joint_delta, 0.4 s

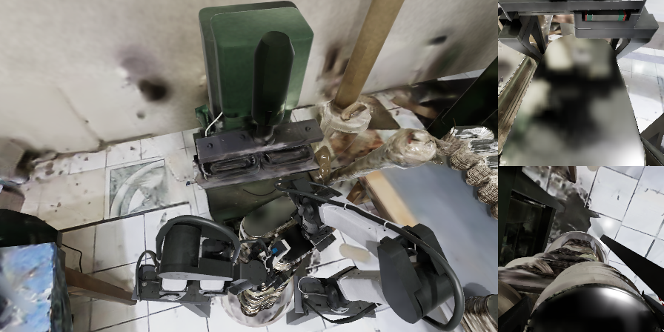R joints 29 77 38 -50 14 82, 187 -168 37, 13 -19 -97, -79 -61 2, 92. L joints -86 105 7 71 -29 -14, 108 -74 34, 56 -74 -38, -80 -60 0, 92. Camera -127 30 842, 56 2 -83, 6 -100 2

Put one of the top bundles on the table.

R502497499497503502459 L501494501492497501459
